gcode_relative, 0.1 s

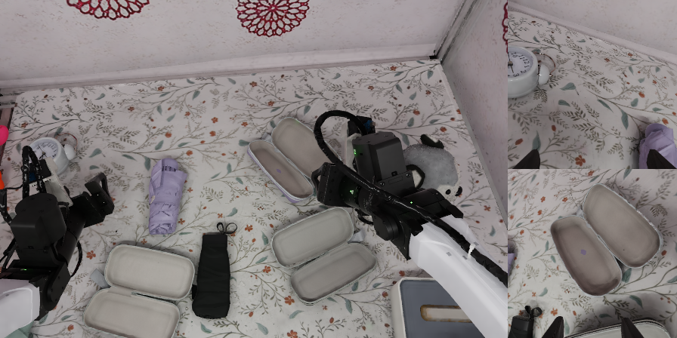R 354 -193 164, 62 28 -73, -1 -93 -36, 42. L 399 267 123, 90 -1 -44, 12 -95 28, 80. Camera 21 -40 833, 48 -3 -88, -8 -100 -1

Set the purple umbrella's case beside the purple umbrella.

T1 G91 G1 X13.5 Y2.5 Z1.1 A-0.6 B1.3 C0.4 S23.0
T2 G91 G1 X0.5 Y-14.0 Z-0.1 A-1.6 B1.1 C-0.5 S75.1
